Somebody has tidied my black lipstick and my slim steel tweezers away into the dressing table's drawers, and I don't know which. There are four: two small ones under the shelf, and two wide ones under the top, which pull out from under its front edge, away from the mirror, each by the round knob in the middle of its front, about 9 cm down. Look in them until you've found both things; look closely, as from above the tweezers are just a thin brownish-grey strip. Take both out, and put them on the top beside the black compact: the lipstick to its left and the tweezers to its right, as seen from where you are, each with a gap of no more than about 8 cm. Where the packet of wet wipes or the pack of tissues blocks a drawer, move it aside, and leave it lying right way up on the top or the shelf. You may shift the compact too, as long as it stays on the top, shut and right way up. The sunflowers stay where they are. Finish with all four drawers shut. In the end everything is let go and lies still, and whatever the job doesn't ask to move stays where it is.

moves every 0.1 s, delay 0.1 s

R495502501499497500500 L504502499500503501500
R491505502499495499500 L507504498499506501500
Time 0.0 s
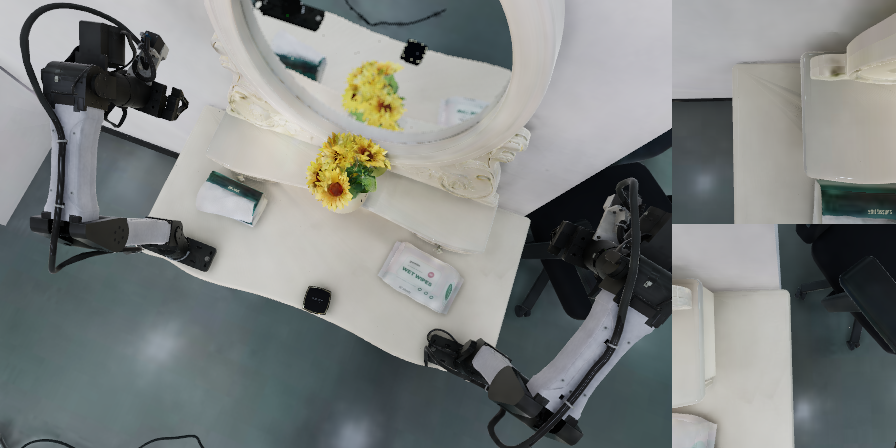C576 R622699293518589543592500461092 L413699372518588543593499463092

R479511505497488498500 L515509495498513503500
R470513506496482497500 L522512492498519504500
R464512505496478495500 L527516488497523506500
R463512503496477493500 L529517486497525506500
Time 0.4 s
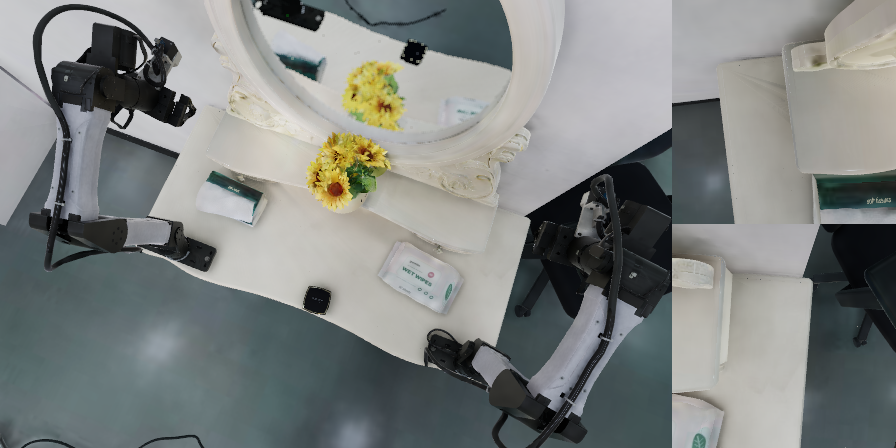C576 R614704295512591540597499474092 L417702370521590538587501451092

R476507501498484494500 L519511491499518505500
R476508499498484493468 L518511489499519505468
R472510499497481493468 L520512485500521506468
R464513496496477492484 L524515479499525508485
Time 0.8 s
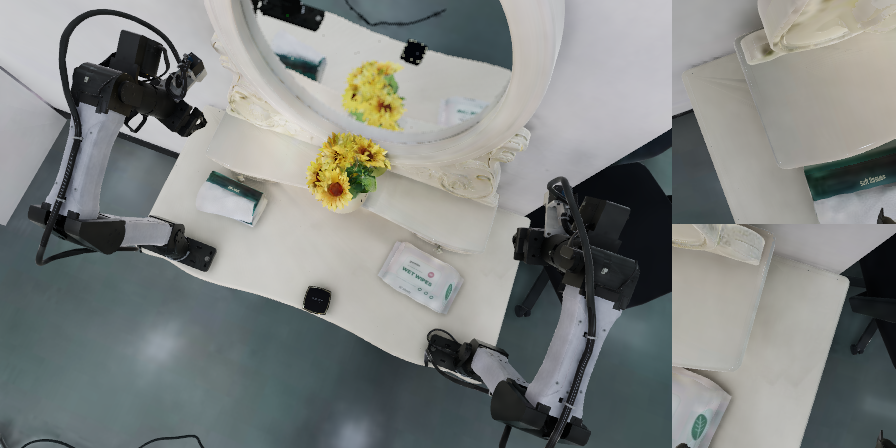C576 R604708296507592537600494495068 L425707366523593530574503433068

R465513495496477491500 L523515477500526509500
R465513493496477490500 L521514475501526509500
R466513492496477490500 L519515473502525509500
R468513490496477490500 L517513470503525509500
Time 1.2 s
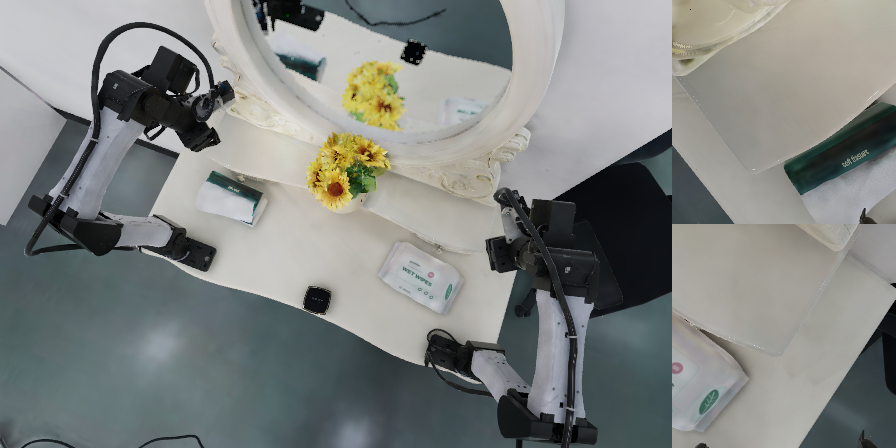C576 R590714294504595532597488523060 L434713358521596520552506415061

R469514488496478489500 L515512469503525509500
R469513486497478489500 L514511469504524509500
R469513485497478489500 L513512468504524510500
R471513484497479489500 L511513467504523510500
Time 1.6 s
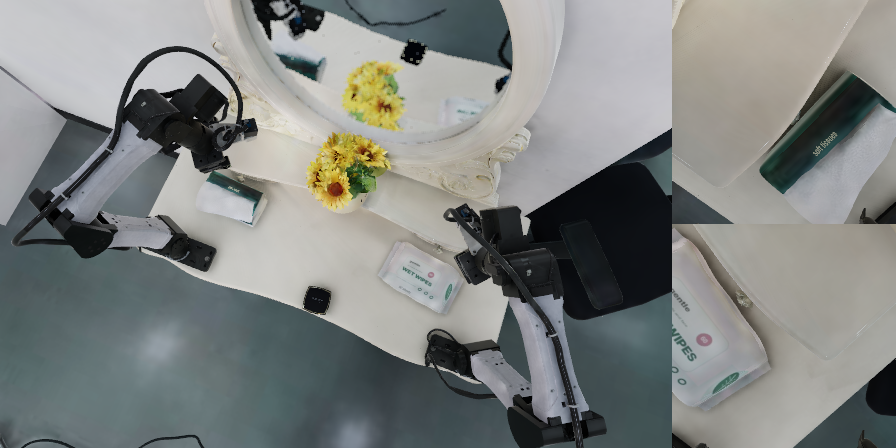C576 R575721289505596526583482552060 L441720346515598514521511403061

R471514483496479488500 L509513466504523510500
R473514481496480488500 L507514465504522510500
R473515481496481488500 L506514465504522510500
R485511488498488491500 L502508478504514506500
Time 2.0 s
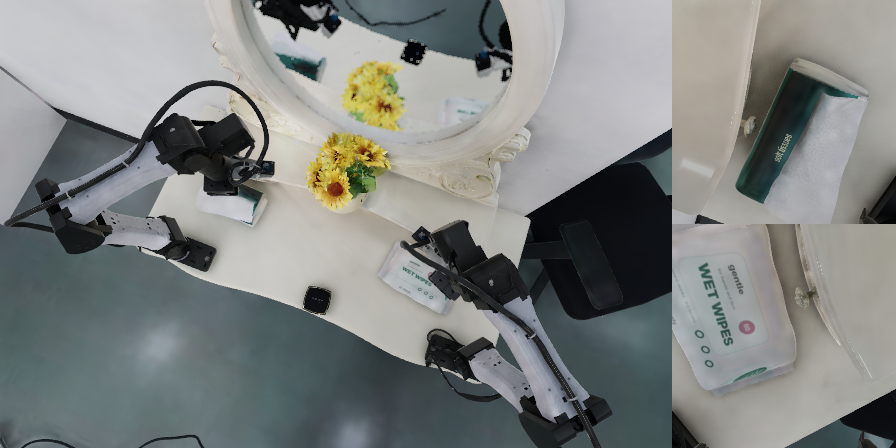C576 R563726283509597523563477574060 L446726333507599512492513401061

R485512487498489491500 L501508478504514506500
R482513484497486490500 L502510473504516508500
R485511487497489492500 L501508478503512506500
R485512486497489492500 L501511477503512507500
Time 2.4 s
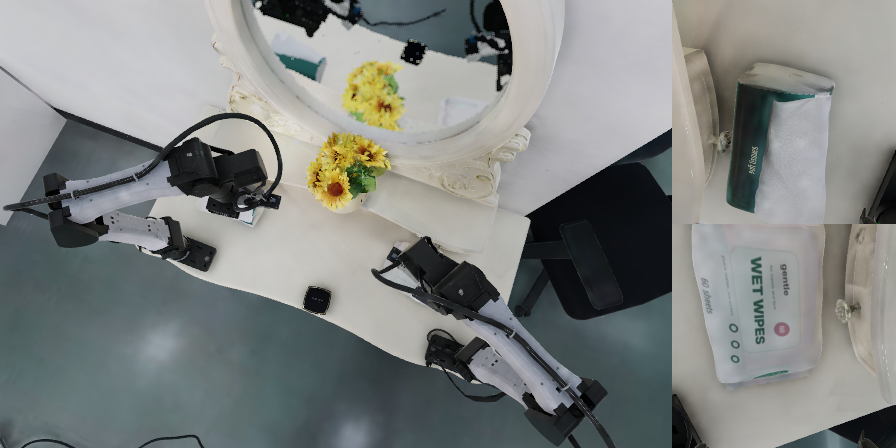C576 R556730277513597521548475584060 L447729324502599514471514405061

R482513483498486491500 L501514473503514509500
R485512485498489492500 L501512477503511507500
R485513484498488491500 L500513476503511507500
R483514482498486490500 L500514473504514508500
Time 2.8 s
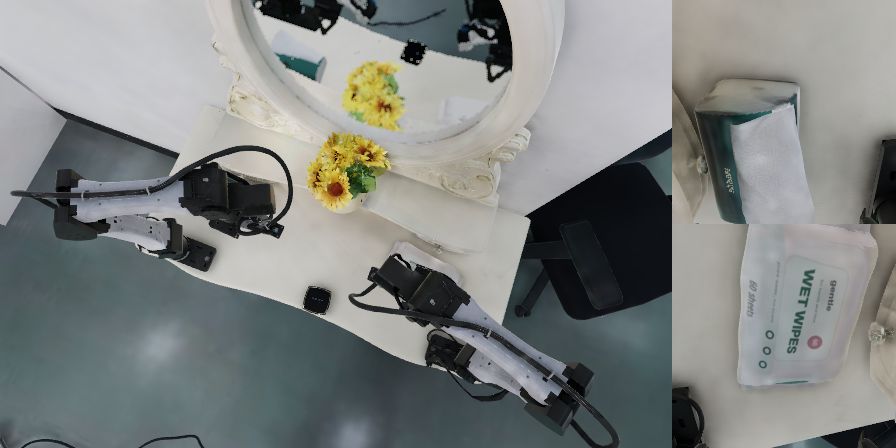C576 R550733273516597520534475591060 L448733316497599516457513411061

R486511486499488492500 L500512478503511507500
R486513485498488492500 L499514477503512508500
R483514482499485491500 L498515473504514508500
R487512485499488492500 L498513477503511507500
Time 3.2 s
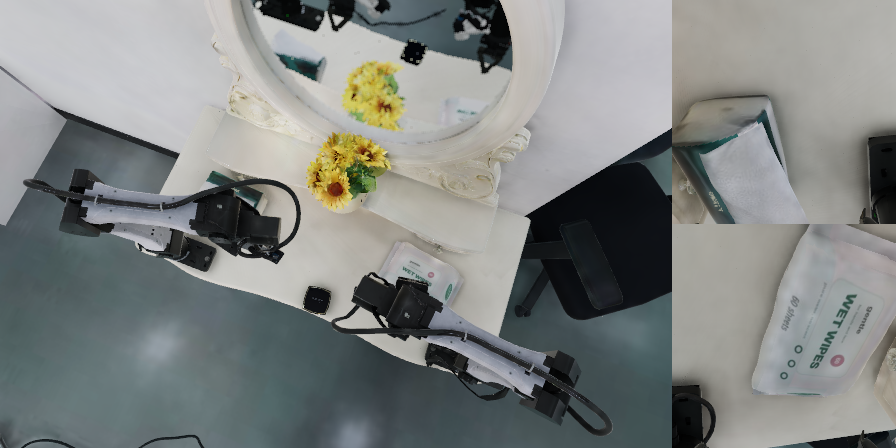C576 R544737266521596520516476596060 L448737307492598520441511420061

R487514484499487491500 L498515477504512507500
R484515482499485491500 L498516473504515507500
R487512485499487493500 L497513478503512506500
R486514484499486493500 L497515477503512507500
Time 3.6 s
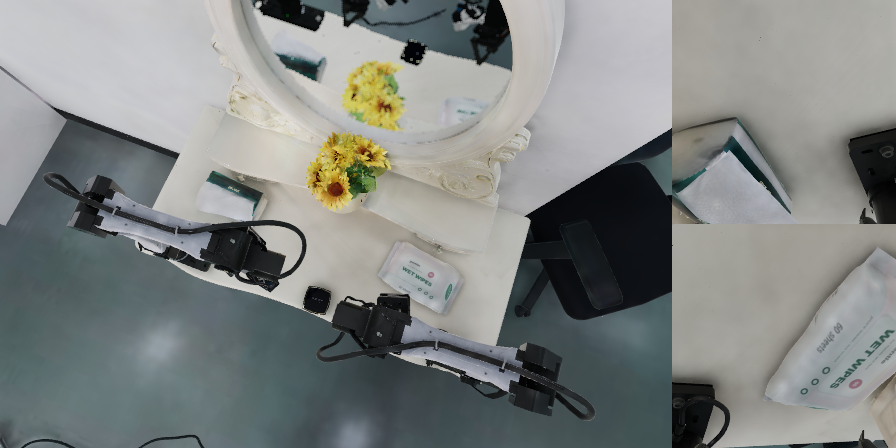C576 R538743259528594521495479598060 L447743297485595526425506434061

R483515481498483492500 L498517472503515507500
R486514485499486493500 L498514477503512506500
R485515485498485493500 L497516477503513506500
R482515482498482493500 L496517473503516507500
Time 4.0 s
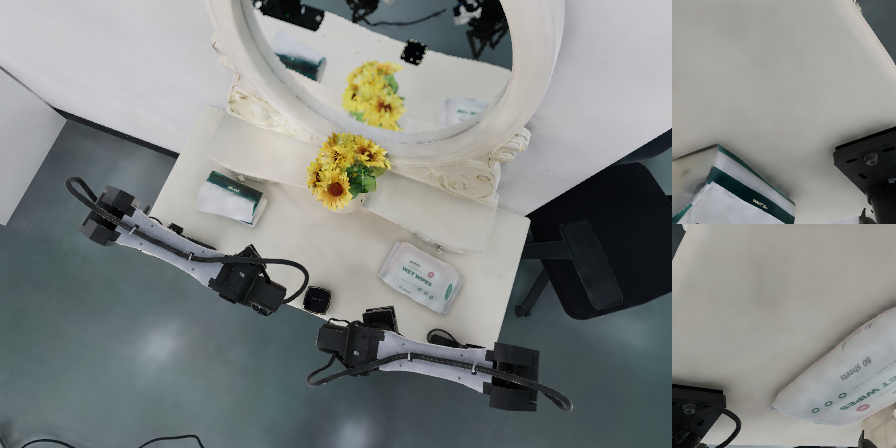C576 R534748253532592524480482596060 L446747290482593532416502446061

R478520477498477491500 L493523467503521509500
R476521476498476491500 L493524467503522510500
R475521477498476492500 L492524468503523509500
R474520478498475493500 L491524469503523510500
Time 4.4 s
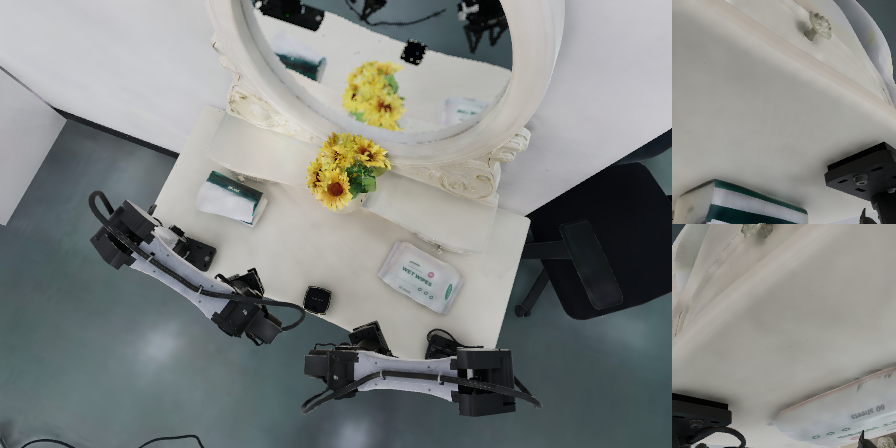C576 R529756244537588529455489589060 L443756279480589541406494467061

R475521480498475493500 L491525470503524509500
R475521481498474493500 L492525471502523509500
R476523482498474493500 L492525472502524509500
R477524483498473493500 L492525473502524509500
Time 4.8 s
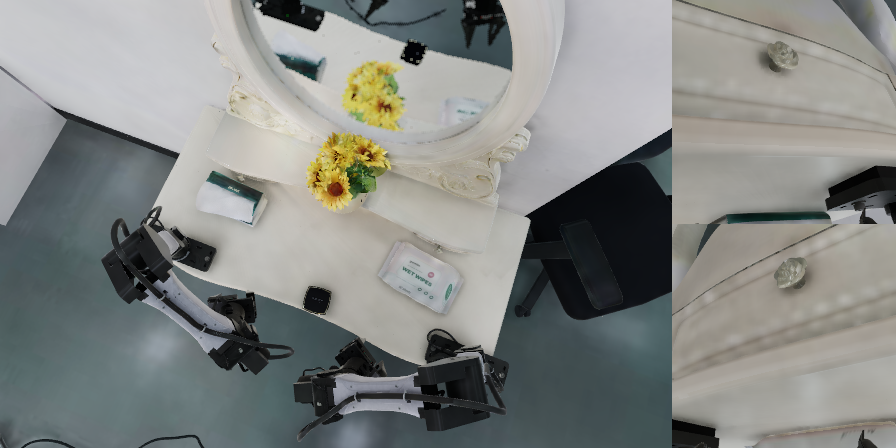C576 R525764238537586535436496577060 L438764272481584551402485489061

R480525485498474494500 L492526476501524508500
R482523488499476494500 L494524480501522507500
R485517492499480495500 L496518485501518505500
R486514495500483497500 L497515489501516505500
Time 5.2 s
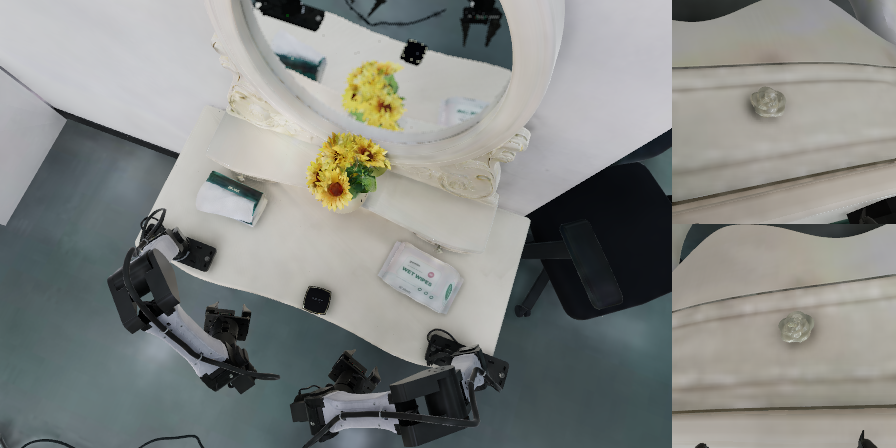C576 R521773232535584542420504559060 L434773266486581557404476511061

R485511496500485498500 L498513490500514504500
R487510496500486498500 L498512492500512503500
R489509497500488498500 L498511494501510503500
R489508497500490499500 L498510496501509502500
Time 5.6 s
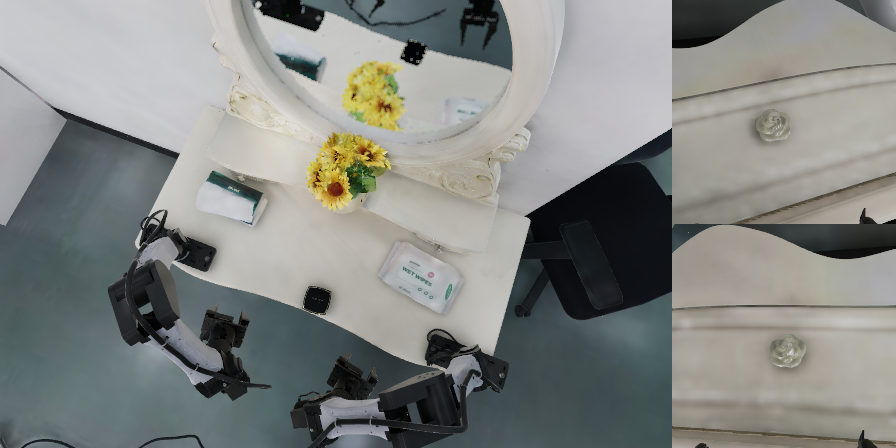C576 R519778231532583546412508547060 L433777264491580559407471525061

R490506498501492499500 L498508497501507502500
R491506498501492499500 L498508498501507502500
R490506497500492500500 L497509499502507502500
R490507497500491500500 L497510499502507502500
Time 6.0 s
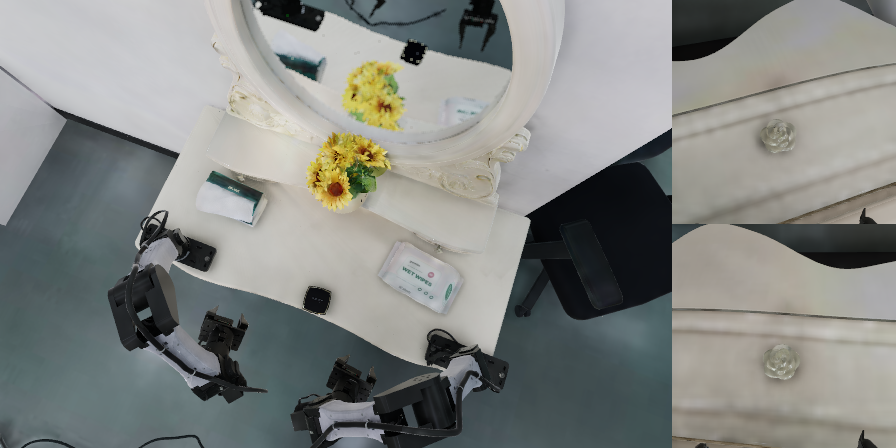C576 R518780230530583548410509542060 L432779262494580560409470530061

R492505498501493499500 L497507500502506502500
R494503499501495499500 L499504501502504501500
R494501500501496500500 L500503501501503501500
R493500500501497501500 L500503501
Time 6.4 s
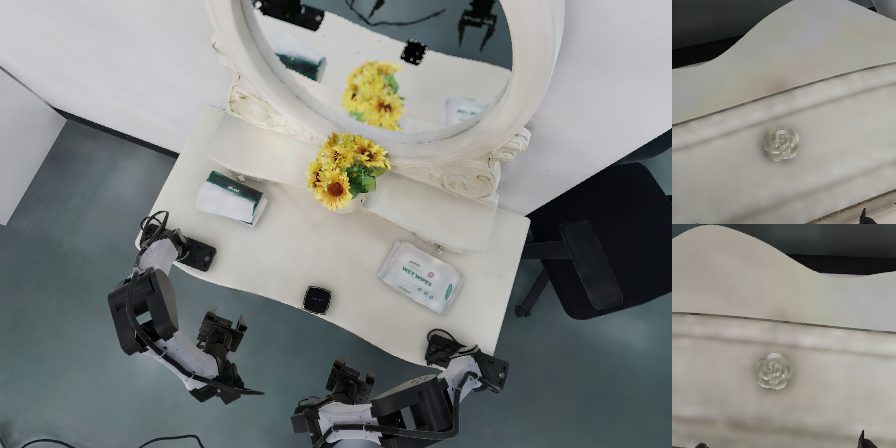C576 R518781230529582549408510539060 L432780262495579561411469533061

R493500499 L499503501
R494500499 L499503501
R494500499 L500502501
R495500499 L500502500
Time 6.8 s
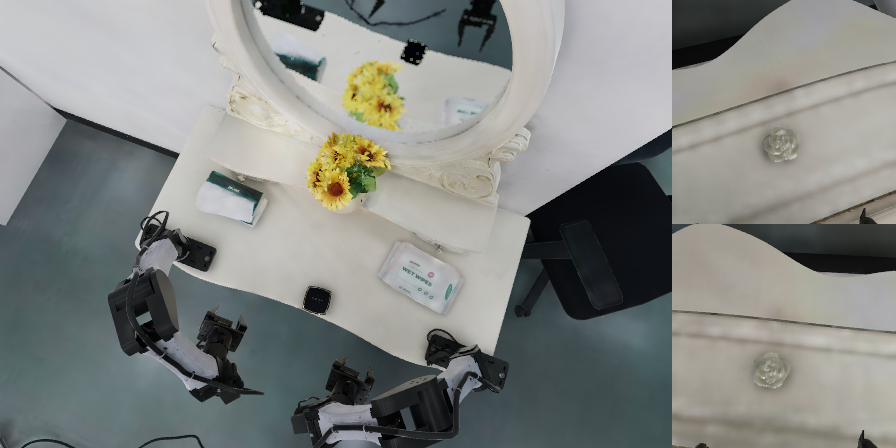C576 R517781230529582550408510537060 L431781263495579561411468534061

R496500499
hold
hold
hold
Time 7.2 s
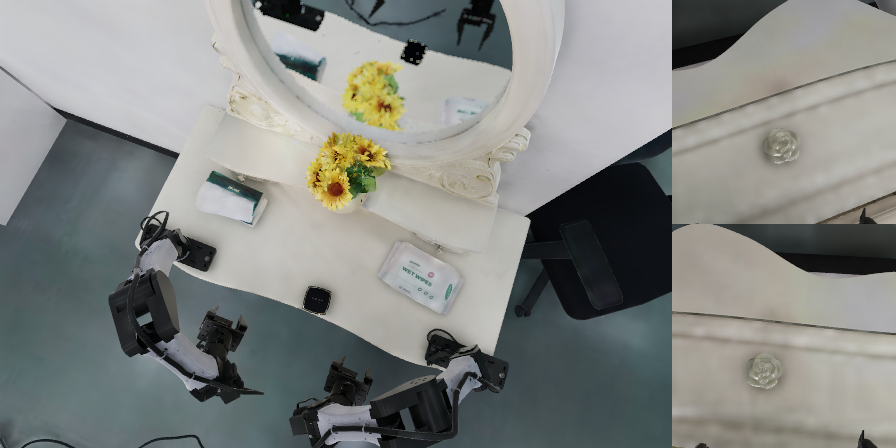C576 R516781230528582550407509536060 L431781263495579562412468534061

hold
R503504503501500498490 L501504504502500500489
R507507507503500497490 L502507508505501500489
R514516515508499493495 L503516519510503499495
R521522523512498490500 L505523528514505499500
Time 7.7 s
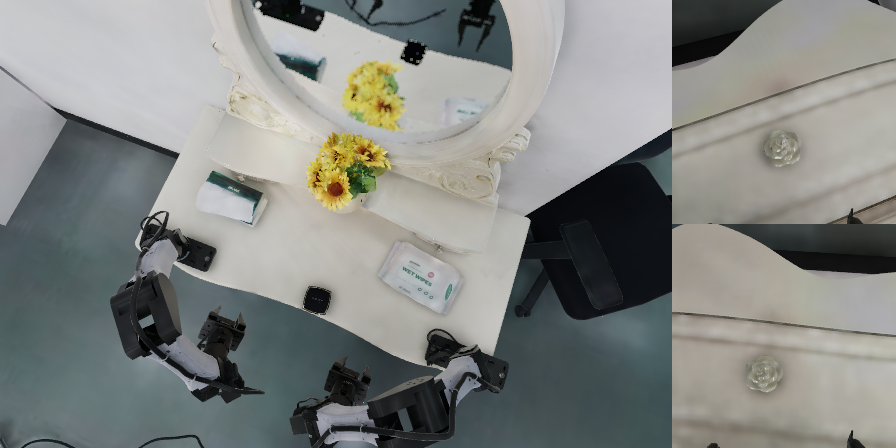C576 R517783230528581552407510536051 L432783264496577564412467534050

R520518521510499491500 L505517523512504499500
R524517525511499490500 L506516525512504499500
R524518528512499491500 L508518526512505498500
R523516526511500491500 L506515524511504498500
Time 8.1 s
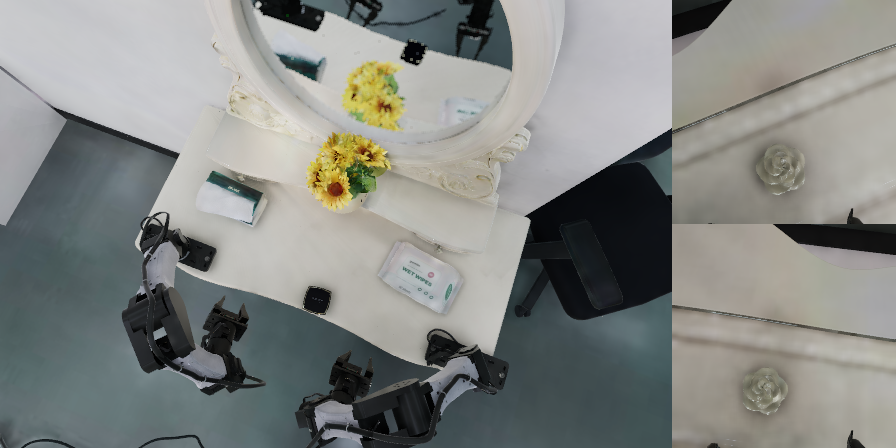C576 R521791236533572561407514533051 L432791272501566575414462535050

R523513525509501492500 L506512524509503499500
R518511523508501495500 L507511520506502498500
R518510522506501497500 L506510519504501498500
R519509521504502496500 L504508519503500499500
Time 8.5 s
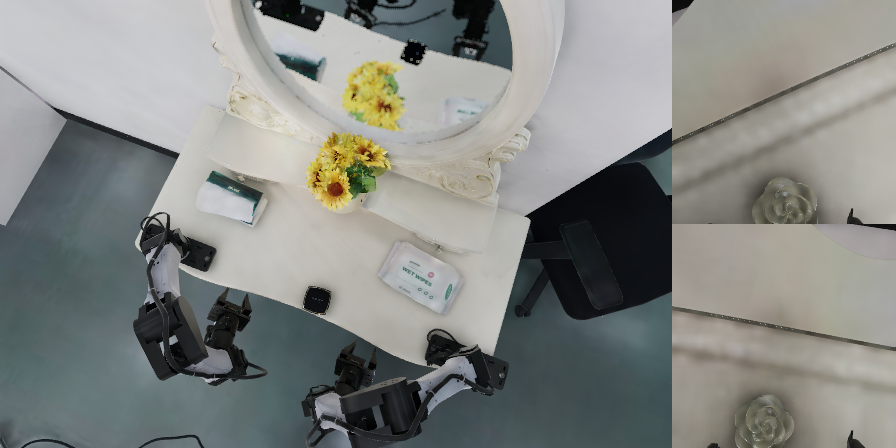C576 R524796242535566567407516534051 L433797279504560580415460534050

R517505517503502497500 L503504514
R515503514502501497500 L503503510
R515501510502501496469 L502501507501499500470
R514500509502501496469 L502500505501499500470
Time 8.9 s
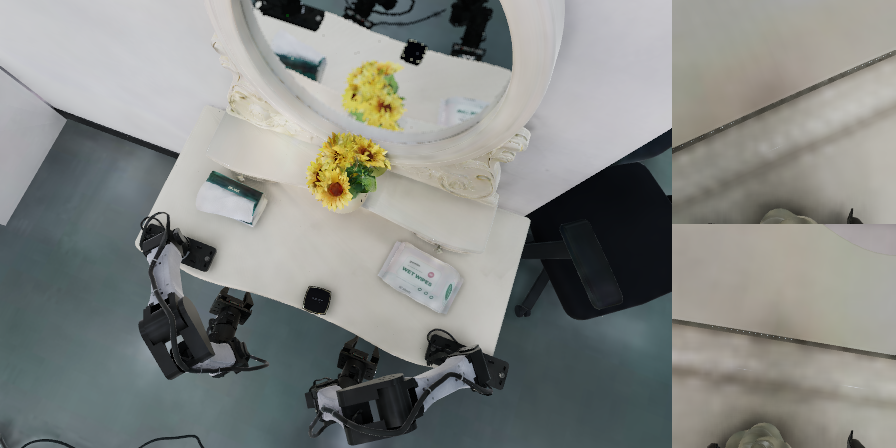C576 R527798244538565566408518536036 L433798282505560580415461534035

R507499510503500498485 L502500504501499500485
R505498511503499499490 L502500503501499500490
R505499511503499499490 L502500503501499500490
R505498511504499499490 L502500503501499500490
R505498511503499499490 L502500503
R505498511503499499490 L502500503
R505498511503499499490 L502500503
R505498511503499499490 L502500503
R504498508503499499490 L501500500
R503498505504499499490 L500500498
R498498494503499499490 L496500487
R492500482502499500490 L491500475499499501490
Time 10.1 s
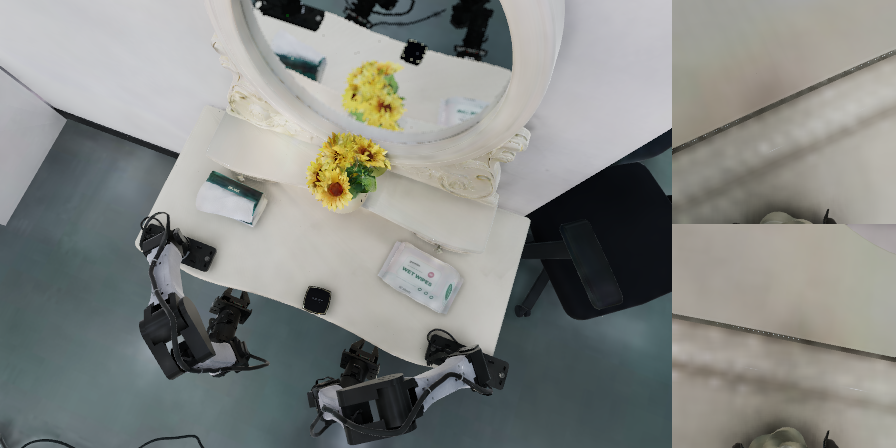C576 R528798244539564566409519536031 L433798282504558581415460533031

R487500470499500502490 L486501463495497501490
R482500458494501504490 L482501451491496502490
R481500456492501505490 L482501451490496502490
R480500452489502506490 L481501447487494503490
